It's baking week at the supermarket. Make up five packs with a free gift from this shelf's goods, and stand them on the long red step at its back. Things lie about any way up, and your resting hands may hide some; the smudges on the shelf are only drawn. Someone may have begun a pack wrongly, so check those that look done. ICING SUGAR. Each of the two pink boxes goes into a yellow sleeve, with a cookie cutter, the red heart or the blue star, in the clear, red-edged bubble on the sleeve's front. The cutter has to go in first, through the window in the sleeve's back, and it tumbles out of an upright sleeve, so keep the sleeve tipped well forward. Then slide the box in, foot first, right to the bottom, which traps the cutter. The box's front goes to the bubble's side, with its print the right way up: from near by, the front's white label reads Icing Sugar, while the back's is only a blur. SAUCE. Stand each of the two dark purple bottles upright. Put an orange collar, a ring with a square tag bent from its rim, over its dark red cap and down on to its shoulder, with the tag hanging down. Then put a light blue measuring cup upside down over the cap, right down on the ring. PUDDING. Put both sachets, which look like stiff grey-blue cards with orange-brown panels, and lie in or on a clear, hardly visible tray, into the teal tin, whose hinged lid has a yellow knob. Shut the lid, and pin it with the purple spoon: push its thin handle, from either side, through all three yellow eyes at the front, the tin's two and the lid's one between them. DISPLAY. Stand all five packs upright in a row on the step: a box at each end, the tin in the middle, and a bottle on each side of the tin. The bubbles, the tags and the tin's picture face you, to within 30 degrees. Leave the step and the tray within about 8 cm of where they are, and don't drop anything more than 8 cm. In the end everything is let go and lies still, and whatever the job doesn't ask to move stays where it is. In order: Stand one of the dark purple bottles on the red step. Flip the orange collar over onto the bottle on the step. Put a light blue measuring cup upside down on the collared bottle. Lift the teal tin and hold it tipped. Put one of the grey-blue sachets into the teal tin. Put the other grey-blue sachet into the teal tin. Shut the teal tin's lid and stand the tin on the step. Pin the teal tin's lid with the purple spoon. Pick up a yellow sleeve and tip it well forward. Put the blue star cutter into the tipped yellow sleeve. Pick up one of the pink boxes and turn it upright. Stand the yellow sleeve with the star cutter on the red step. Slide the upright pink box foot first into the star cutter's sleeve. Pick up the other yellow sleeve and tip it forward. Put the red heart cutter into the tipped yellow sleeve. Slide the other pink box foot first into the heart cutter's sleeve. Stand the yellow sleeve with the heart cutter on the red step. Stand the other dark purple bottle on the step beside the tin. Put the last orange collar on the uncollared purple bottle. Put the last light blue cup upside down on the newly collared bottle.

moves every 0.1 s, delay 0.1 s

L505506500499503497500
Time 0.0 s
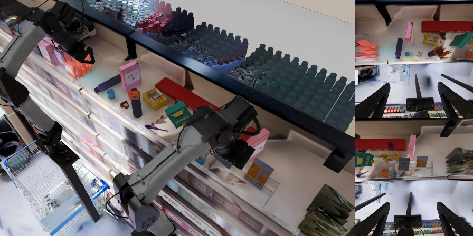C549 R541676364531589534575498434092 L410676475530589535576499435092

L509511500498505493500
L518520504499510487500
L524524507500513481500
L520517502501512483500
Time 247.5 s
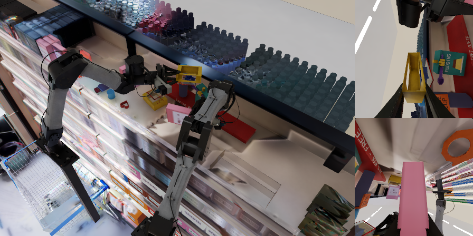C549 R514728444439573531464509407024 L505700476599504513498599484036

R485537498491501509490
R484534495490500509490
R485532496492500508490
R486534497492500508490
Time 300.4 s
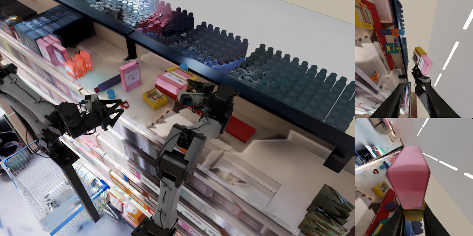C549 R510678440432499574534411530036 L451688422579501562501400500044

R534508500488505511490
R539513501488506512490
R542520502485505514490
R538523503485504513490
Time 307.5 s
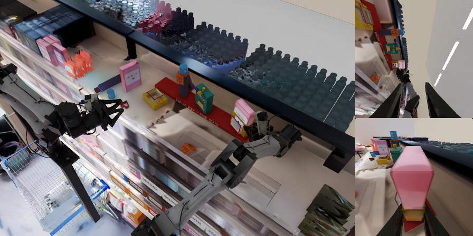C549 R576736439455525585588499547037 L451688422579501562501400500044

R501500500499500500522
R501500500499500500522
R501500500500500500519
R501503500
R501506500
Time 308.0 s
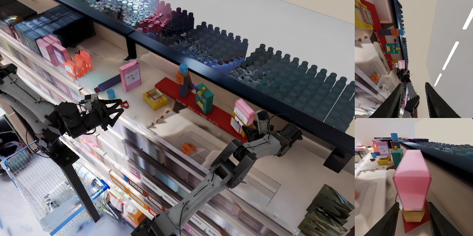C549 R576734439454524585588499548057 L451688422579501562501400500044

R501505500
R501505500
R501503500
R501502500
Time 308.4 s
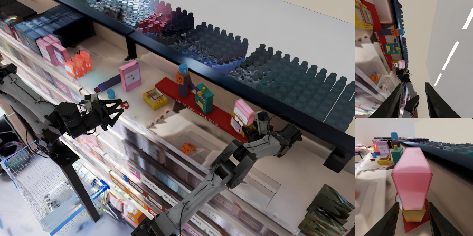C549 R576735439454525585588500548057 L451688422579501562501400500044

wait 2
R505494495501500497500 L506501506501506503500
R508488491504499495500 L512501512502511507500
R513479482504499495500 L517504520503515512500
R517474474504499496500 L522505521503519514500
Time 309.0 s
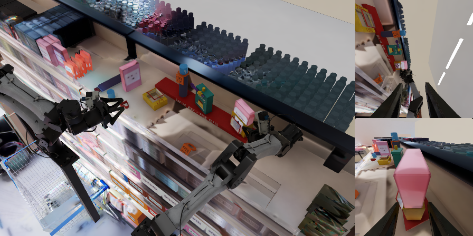C549 R578732435454526585588502547057 L452692429580509559514401496045

R514479478504499497500 L524503521504521515500
R509486486505499496500 L526498519505523516500
R501494494503498498500 L525497519506524517500
R496497499 L525498519507525518500
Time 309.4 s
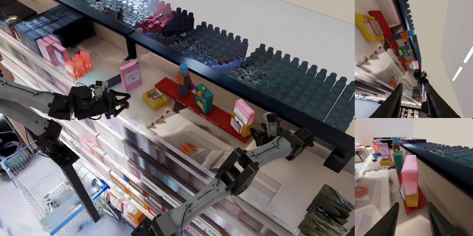C549 R582728430455526585589500546057 L457698442583527549535407491045

R496497502503498500500 L525501520508525518500
R496497502 L524501521508524518500
R496496501 L523501522508523518500
R495496501 L522500524509522517500
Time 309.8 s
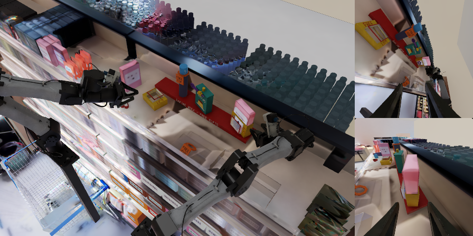C549 R582728430455526585588499547057 L461704452581546535555418481045

R496497501 L521500526509522516500
R497498501 L520501529510521516500
R498498500 L519502530510520516500
R499497500 L518503532510520517500
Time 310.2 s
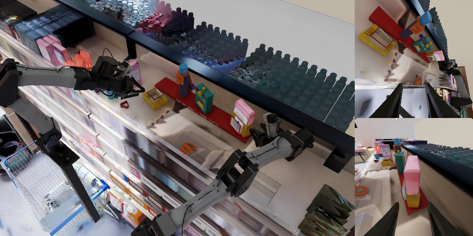C549 R581729430454524585588501547057 L465709461574563524568434468045

R500496500 L517504533510519517500
R501494500 L517505535511519516500
R501494500 L516507536511519516500
R500494501 L515509537510518517500
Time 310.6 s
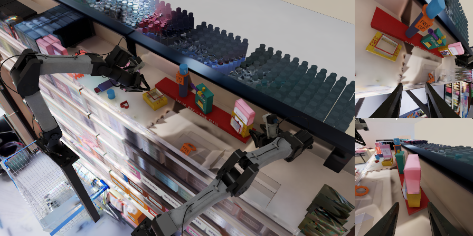C549 R581729430454524585588501548057 L468714470562576517574450455045

R500494501 L514511538510518517500
R500494500 L513512538510517517500
R500493500 L511514540511516517540
R501492500 L509515541511516518540
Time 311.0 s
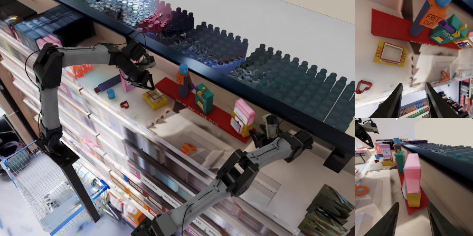C549 R581729430454524585588501548057 L472721479545589509572469438074

R501493500 L508517542511515519526
R501495500 L507518543511515520508
R500497500 L506521540510515520500
R500497500 L505521537510515519500
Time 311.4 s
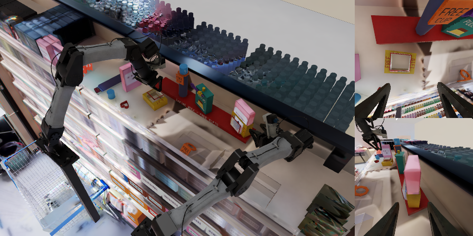C549 R581729430454524585588500548057 L475727487528596508567486427091

R500497500 L503515529508511513500
R500498500 L502515522506507509500
L501513516504504506500
L501515513503503505500
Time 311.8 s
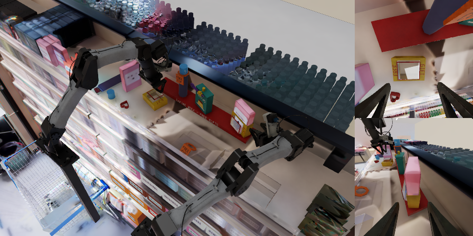C549 R582727430454524585588499548057 L476733493518598510561497421091

R500502500 L499516511502502505500
R500502500 L498512509501501504500
R500502500 L499510509
R500502500 L501509508
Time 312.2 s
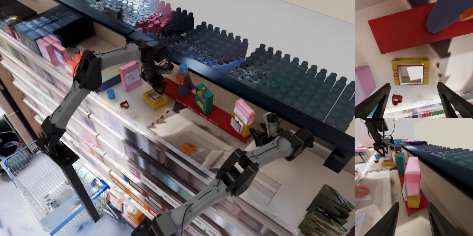C549 R582727430454524585588499548057 L476737494514598510560500420091

R500502500 L502510508
R500502500 L502512508
R500502500 L502514508
R500502500 L500512507
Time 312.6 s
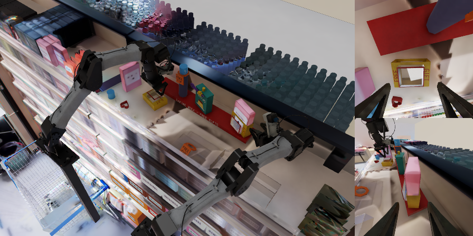C549 R582727430454524585588499548057 L477738495515598511560500420091

R500502500 L498511506
R500502500 L497510506
R500502500 L498510506
L498510505
L498510505
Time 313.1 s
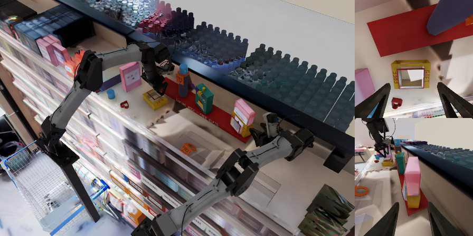C549 R582728430454524586588499548057 L477739495515598511560500420091

L499507505
L500502504
L501498504
L501496504
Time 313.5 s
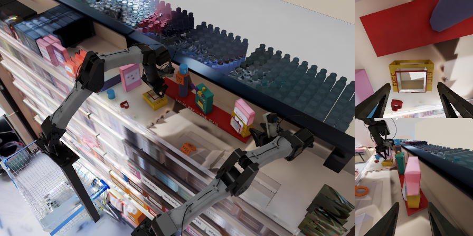C549 R582728430454524586588499548057 L476741495513599511559501419091

L501496503
L500498502
L500498502
L500498501
hold
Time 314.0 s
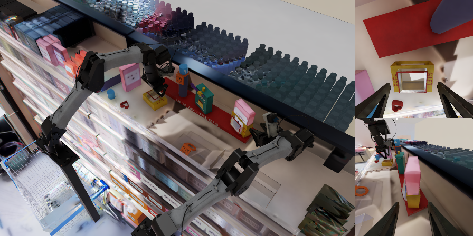C549 R582728430454524586588499548057 L477741496513598511559501420091

hold
hold
L498504502500499499500
L496508505500498500500
L494516503
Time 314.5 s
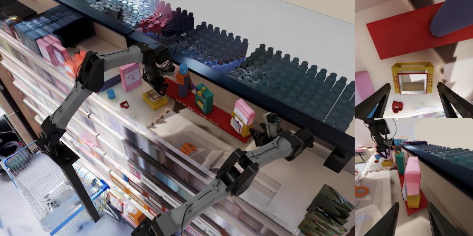C549 R582728430454524586588499547057 L478741498516598514560501420091

L494521500498499502500
L494522497497499503500
L495521495497499503500
L496521495497500503500
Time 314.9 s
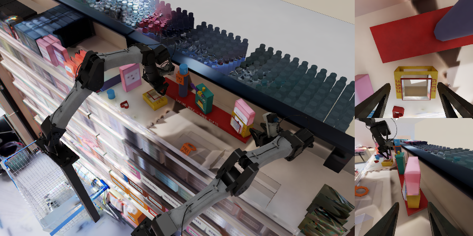C549 R582728430454524586588499547057 L478743499517597515561501421091

L495520495497500503500
L494518494496500504500
L493516493496500504500
L494514494497500503500
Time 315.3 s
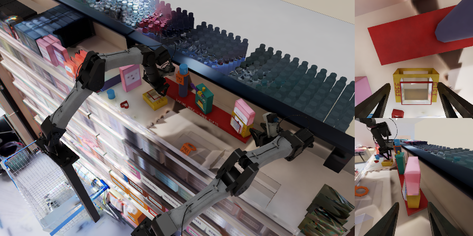C549 R582728430454524585588499547057 L478745499517598514561501421091

L494511494497500503500
L494511494497500503500
L495509495498500502500
L495508495498500502500
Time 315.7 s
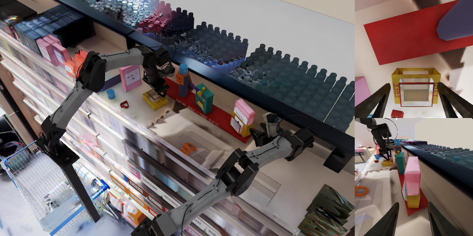C549 R582728430454524585588499547057 L477746499515598513561501420091

L498505497
hold
L501499500500500499460
L501499500500500499460
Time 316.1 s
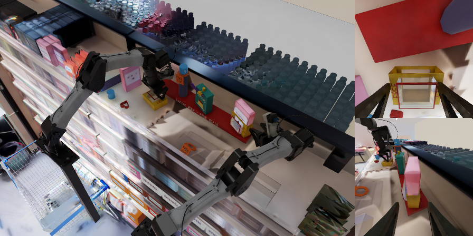C549 R582728430454524585588499547057 L476748498514598512561501420071

L501499500500499500460
L501499500500499500460
L501499500500500500460
L501498500500500500460
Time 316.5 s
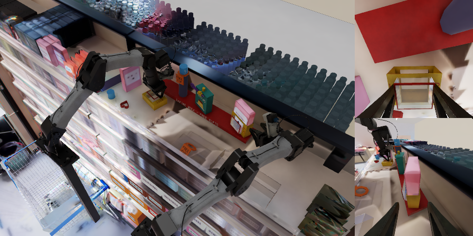C549 R582728430454524585588499547057 L476748498514598512561501420065

L501492500
L501486500
L502486501
L505488503502500497490
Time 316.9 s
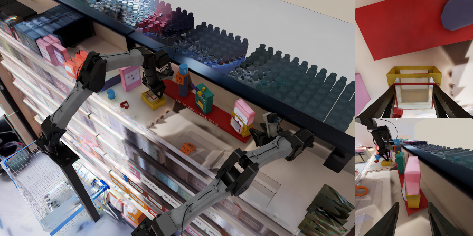C549 R582728430454524585588499547057 L475747497512599510561501420065

L505490503502500498490
L504491503
L505491503
L504491503
L504492502
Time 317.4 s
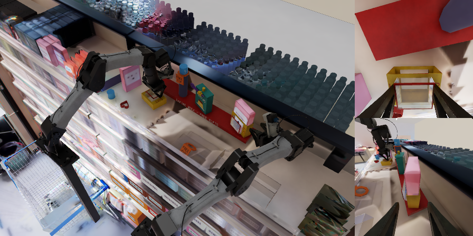C549 R582728430454524585588499547057 L476746497513598511561501420065

L502494501
L501496501
L501497501
L500498500
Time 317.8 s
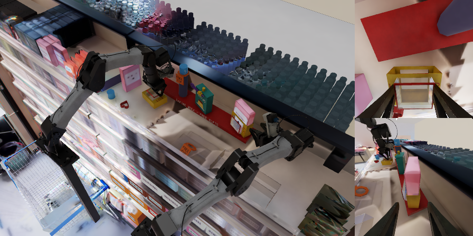C549 R582728430454524585588499547057 L476745498514598512561501420065

hold
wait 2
R500499499 L501498501
R499497497 L502496501501500499490
R488487487494501505500 L504481502
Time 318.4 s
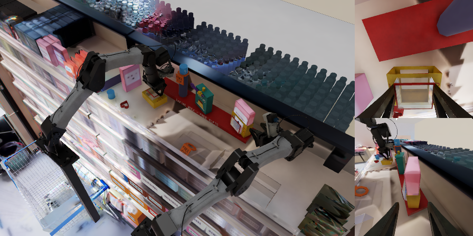C549 R581728430454524585588500547057 L477744498514598512561501420065

R476476478489501509500 L504468503501500498490
R468461478489501509500 L504464503
R469451482492500505500 L502472500500500498490
R469456485492500506500 L497483495498500501490
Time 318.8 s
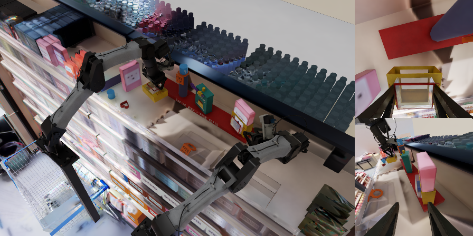C549 R572723423451529582587519546057 L477732498515598513561501421065

R466468489490501509500 L501485486498499498490
R461477492488501511500 L503488476498497496490
R461480496488501512500 L501487470498497495490
R460479502489501511500 L505470462500497490490
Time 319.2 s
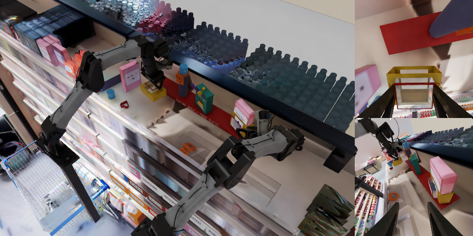C549 R560716419447533578584537541057 L476732493515598512563500422065

R460481505489501511500 L510458460503496486490
R457482506488502512500 L510456457502495484490
R469485505490502509500 L507468467500496488490
R468487507489502511505 L507476468499496488490
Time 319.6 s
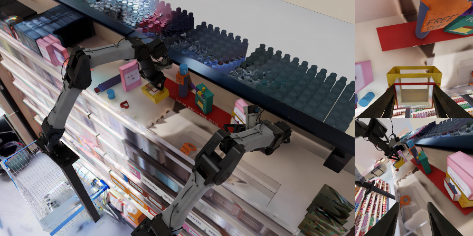C549 R548713421444535575579549536058 L480721483528594518565495424065

R466490510489502511505 L510481467500495487490
R458492513487502513500 L511479461500495486490
R466490511490501510500 L508478467500497489490
R468490512490502511500 L510477470501496487490
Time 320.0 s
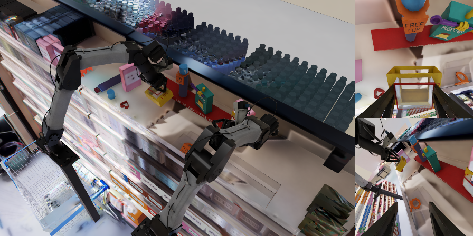C549 R537713425441537571574560530061 L484717474537591520566489426065

R469493515490502510500 L513481472502495486490
R462495518487502512500 L514483469502494485490
R463497521491501509500 L520485465503495484490
R469499522495501505500 L523486466503494482490
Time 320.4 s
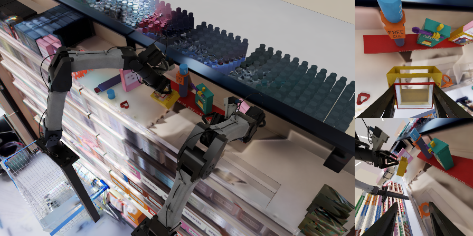C549 R526714432438538568569568525061 L493712464554580526566479428065

R479498515497501503500 L517489475503494486490
R487497509497501502500 L516495480502493487490
R493494505500501500500 L518496486503493487490
R496493504 L517497487503494488490
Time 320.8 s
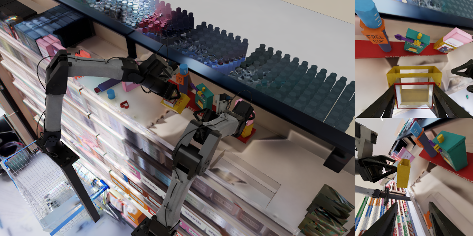C549 R523716436437538568567570523061 L501711458564570531565472430065

R495493502502499498500 L513499488502495491490
R495491502502499498500 L510504491501496494490
R495491502502499497500 L509506494501497495490
R496490502502499497500 L508510496501498497490
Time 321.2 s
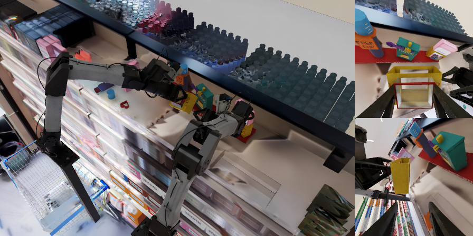C549 R523716436438538568567571522061 L507707455571561535563465431065

R496490501502499497500 L506515496501499499490
R497490501503499497500 L505518495501499500490
R497490501503499498500 L505517494501500499490
R498493501 L506516494
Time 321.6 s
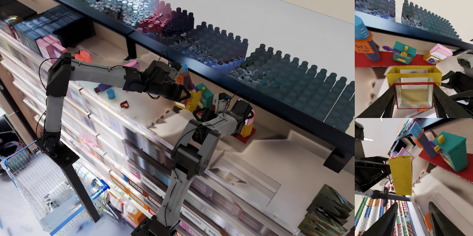C549 R522715436438538568568569523061 L510707454574557536562463431065

R499497501 L505516495500500500490
L503516496
L501513497
L499513497
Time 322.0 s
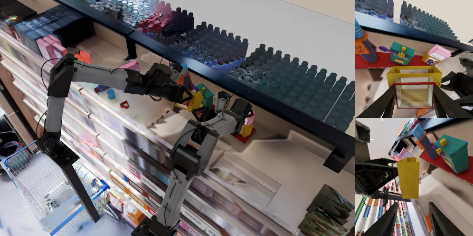C549 R522714436438538569569569524061 L512708454575555536561462431065

L499513497
L498513497
L498513497
L498512497
L499508498
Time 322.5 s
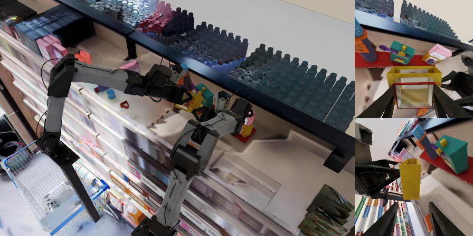C549 R522714436438538569569569524061 L511710453574556536562463431065

L500504499
hold
hold
hold
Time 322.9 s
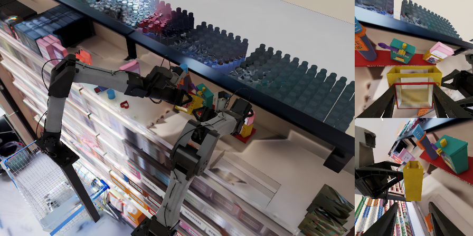C549 R522714436438538569569568524061 L511711453574557536562463431065

hold
R499501500
R499502500498500501500
R494504504
R491506507
R491507508497502502500
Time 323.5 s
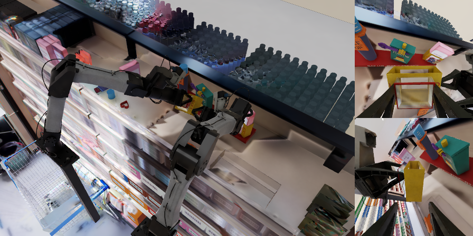C549 R520713438438537569569567527061 L511711453574556536562463431065

R492511506496502503500
R495511504495503503500
R497510505495503502500
R496510505495503502500
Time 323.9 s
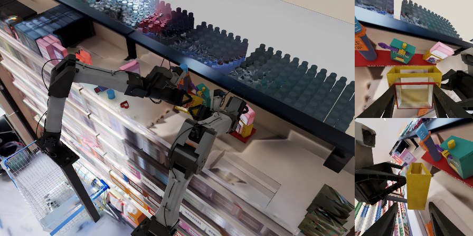C549 R517714440437536569569567527061 L511711453574556536562463431065

R498510504495503501500
R498511504496502501500
R498511505497502501500
R499511504497502501500
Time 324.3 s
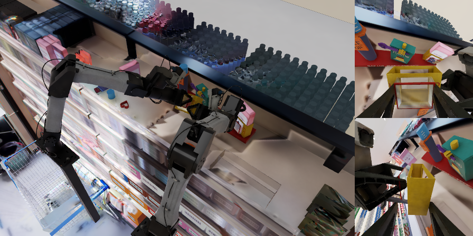C549 R516714442437536569570566529061 L511711453574556536562463431065

R500512501495502502500
R502513500494502502500
R502512500495503502500
R503512500495503501500
R503512500495503502500
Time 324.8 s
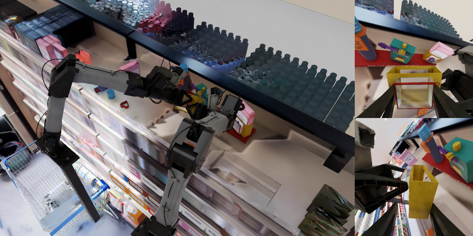C549 R516714443438536569570566527061 L511711453574556536562463431065

R502511499495502501500
R501510499496501501500
R501509499497501501500
R501507500
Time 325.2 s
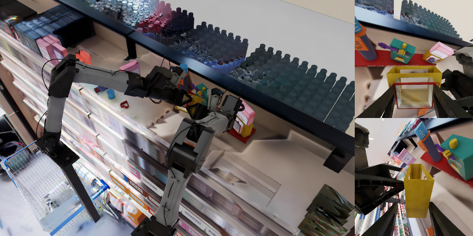C549 R516716442439538569570567525061 L511711453574556536562463431065

R500505500
R500503500
hold
hold
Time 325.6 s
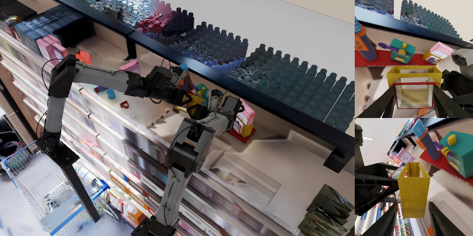C549 R516717442439538569569568524061 L511711453574556536562463431065

hold
R500499500501499500460
R500499500501499500460
R500499500501499500460
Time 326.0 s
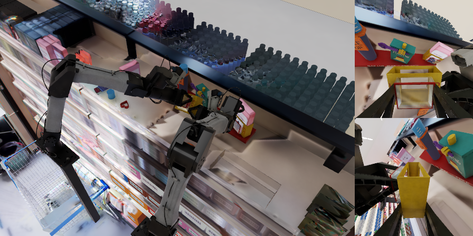C549 R516717442439539569569568523036 L511711453574557536562463431065

R500499500501500500465
R500498500501500500465
R500499500501500500465
hold
hold
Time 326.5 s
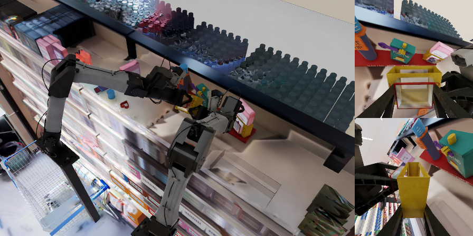C549 R516717442439538569569568524036 L511711453574557536562463431065

hold
hold
hold
hold
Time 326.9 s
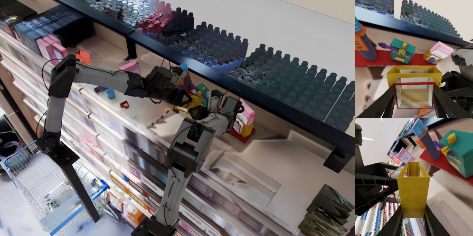C549 R516717442439538569569568524036 L511711453574557536562464431065

hold
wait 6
L500499500500500500528
L500499500500500500528
L500499500500500500523
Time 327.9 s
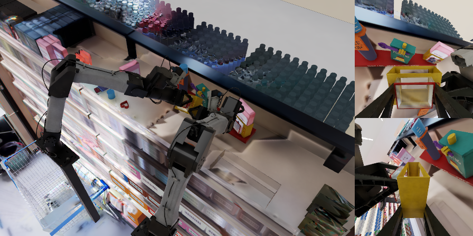C549 R516718442439538569569569524036 L511711453574557537562463431091

R500497500
R500497500
R500497500
R500497500
R500497500
R500497500
R500497500
R500497500
R500498500
R500498501
R500498500
R500498500
R500498500
R500498500
R500498500
R500498500
R500498500 L491492496
R500498500 L481484491
R500498500 L471476487
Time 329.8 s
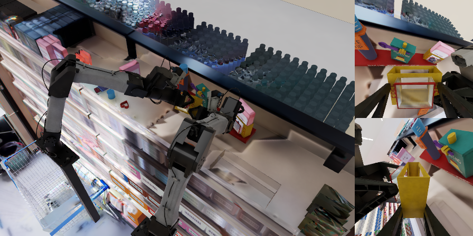C549 R516718442439538569569568524036 L508711452573558536563464431091

R500498500 L464469484500501498500
R500498500 L469474489
R499500500501499499490 L468493501500501503500
R499501500 L464512511499503508500
